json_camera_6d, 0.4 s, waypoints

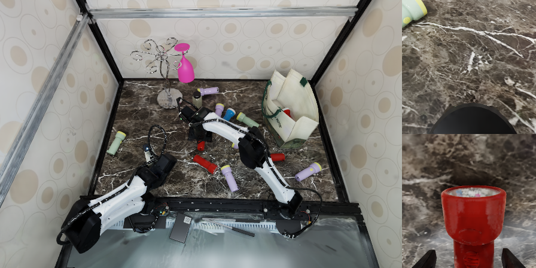R -2 25 1083, 1 35 94, 99 9 -4, 67. L -219 123 1002, -29 -29 91, 92 -35 18, 40. Camera 985, -2 -49 -87
{"right": {"position": [-0.002, 0.025, 1.083], "rotation": [0.102, -0.932, 0.347, 0.995, 0.093, -0.045], "gripper": 0.067}, "left": {"position": [-0.219, 0.123, 1.002], "rotation": [-0.269, -0.890, -0.367, 0.917, -0.354, 0.185], "gripper": 0.040}}

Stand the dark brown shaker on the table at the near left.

{"right": {"position": [0.000, 0.023, 1.092], "rotation": [0.098, -0.935, 0.340, 0.995, 0.090, -0.038], "gripper": 0.067}, "left": {"position": [-0.219, 0.123, 1.002], "rotation": [-0.269, -0.891, -0.367, 0.917, -0.353, 0.185], "gripper": 0.000}}
